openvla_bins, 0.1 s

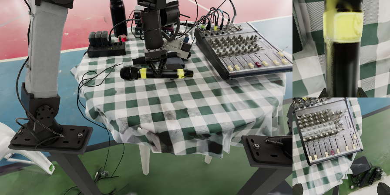R 412 -277 401, 11 31 95, 99 4 -13, 92. L 40 -85 598, 15 86 48, 1 49 -87, 35. Camera 412, -5 -73 -68

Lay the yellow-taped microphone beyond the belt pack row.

128 128 128 128 128 128 255 128 135 134 127 127 129 29
